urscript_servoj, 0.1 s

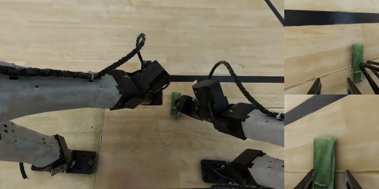R joints 36 72 21 -3 5 47, 235 -126 28, 52 28 -81, -11 -91 -39, 50. L joints -54 88 49 -17 -10 -51, 239 -3 78, 45 -34 -83, -9 -94 33, 41. Camera -25 42 562, 48 -1 -88, 6 -100 4
servoj([0.6268, 1.2558, 0.3643, -0.0498, 0.0788, 0.8237]) # right
rq_move(119) # right
servoj([-0.9511, 1.5419, 0.8507, -0.3048, -0.1745, -0.8939]) # left
rq_move(142) # left

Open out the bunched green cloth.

servoj([0.6191, 1.2753, 0.3547, -0.0072, 0.0671, 0.8201]) # right
rq_move(118) # right
rq_move(146) # left
